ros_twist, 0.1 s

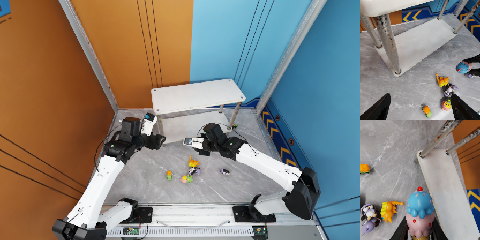R 288 -14 211, 46 55 -70, 88 -15 46, 29. L 289 172 291, 62 -48 -62, -49 -86 18, 81. Camera -120 60 897, 64 0 -77, -1 -100 -1

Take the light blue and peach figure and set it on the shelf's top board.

right_twist: {linear: {x: -0.007, y: 0.037, z: 0.066}, angular: {x: 0.04, y: -0.51, z: 0.52}}
right_gripper: {position: 0.024}
left_twist: {linear: {x: -0.024, y: -0.062, z: 0.076}, angular: {x: -0.17, y: 0.24, z: -0.38}}
left_gripper: {position: 0.074}
